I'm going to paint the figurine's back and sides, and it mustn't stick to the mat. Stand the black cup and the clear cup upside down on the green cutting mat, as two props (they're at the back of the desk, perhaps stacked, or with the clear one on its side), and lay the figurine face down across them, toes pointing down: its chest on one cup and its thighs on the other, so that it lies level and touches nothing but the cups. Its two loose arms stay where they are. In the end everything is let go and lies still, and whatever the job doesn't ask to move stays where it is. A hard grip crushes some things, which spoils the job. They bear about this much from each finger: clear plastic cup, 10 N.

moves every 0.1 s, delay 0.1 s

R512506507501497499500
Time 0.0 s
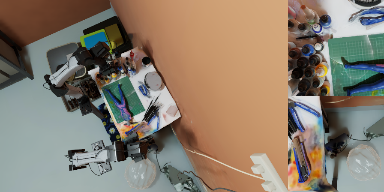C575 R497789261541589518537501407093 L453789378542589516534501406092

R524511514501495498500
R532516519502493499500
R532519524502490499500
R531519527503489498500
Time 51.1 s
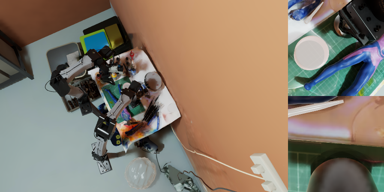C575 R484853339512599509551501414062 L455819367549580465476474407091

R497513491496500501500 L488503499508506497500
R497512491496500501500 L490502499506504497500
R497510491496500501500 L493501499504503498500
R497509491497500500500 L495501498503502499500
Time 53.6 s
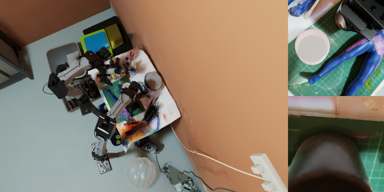C575 R481850334507600498552495415086 L453820366549581468469481407091

R507445516511502496500 L502507492503509500500
R514453518516506496500 L503508490503511500500
R520460519520510498500 L504510487504514500500
R527463521524514499500 L505512484504516501500
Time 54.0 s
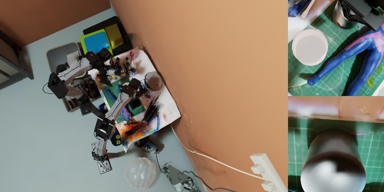C575 R484843338509599505548500412086 L453822364547582466460486410091

R533463520526517500500 L504514484504517501500
R534463517527518501500 L504515485504517501500
R532465514526517503500 L503517485504518502500
R530466511526516504500 L503517484504518502500
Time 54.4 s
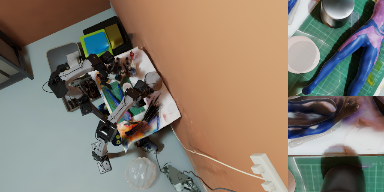C575 R497840342513596525532520407086 L454826359541583463446490417091

R531465510526516504500 L503516484504518501500
R531462508526515503500 L502516484504518501500
R532458507527514503500 L501516484504518501500
R533455504527514503500 L501516484504518502500
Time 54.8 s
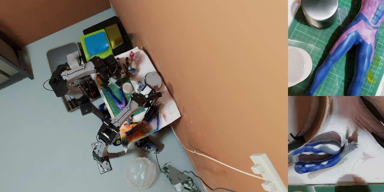C575 R508837344517589543516540410086 L454829355535585461433494426091

R534453501528513502500 L500516484504518502500
R534451498528512502500 L500516485504518501500
R534449495528511501500 L499516485504518501500
R521455497521507501500 L500512489502513501500
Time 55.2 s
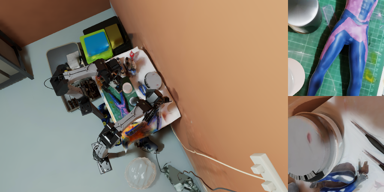C575 R520832343523578558504558419086 L454832351530587460423497437091

R518454496520505501500 L499512489502513502500
R518452496521504499500 L499512489502512502500
R520451494521505498500 L499512488502513502500
R518452491518504498500 L499511490502511502500
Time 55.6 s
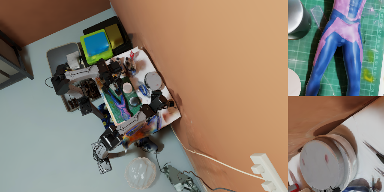C575 R528827340528568567497571430086 L454835348525588459416499446091

R513454493516503498500 L499510491501510501500
R509456494515501498500 L499509492501508502500
R507458495513501497500 L499508492500507502500
R507460495512501497500 L500508493500506502500
